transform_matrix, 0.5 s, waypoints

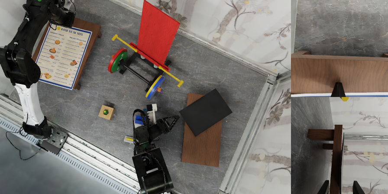R 327 -197 89, 86 -50 -7, 7 -3 100, 34. L 501 449 99, 27 5 -96, 18 -98 0, 0. Camera 203 -118 1022, 16 9 -98, 46 -89 -1
right matrix: 0.501 0.066 0.863 0.327 0.865 -0.032 -0.500 -0.197 -0.005 0.997 -0.074 0.089; gripper: 0.034
left matrix: 0.948 0.178 0.266 0.501 0.170 -0.984 0.051 0.449 0.271 -0.004 -0.963 0.099; gripper: 0.000

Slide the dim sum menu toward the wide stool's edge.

right matrix: 0.501 0.067 0.863 0.327 0.865 -0.032 -0.500 -0.197 -0.006 0.997 -0.074 0.089
left matrix: 0.960 0.185 0.209 0.462 0.181 -0.983 0.040 0.444 0.213 0.000 -0.977 0.093
